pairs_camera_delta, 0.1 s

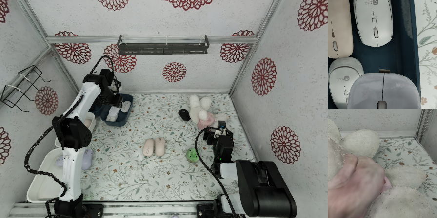R 281 107 787, 18 -58 80, 98 8 -16, 91. L -281 -23 871, 10 42 90, 96 19 -20, 54. Camera 796, 0 -64 -77

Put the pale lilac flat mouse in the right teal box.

R: position x=+0 y=+0 z=+0 rotation rx=+0.1 ry=+0.0 rz=+0.1 | L: position x=+0 y=+3 z=+14 rotation rx=-0.7 ry=-0.4 rz=-4.9 grip=-12
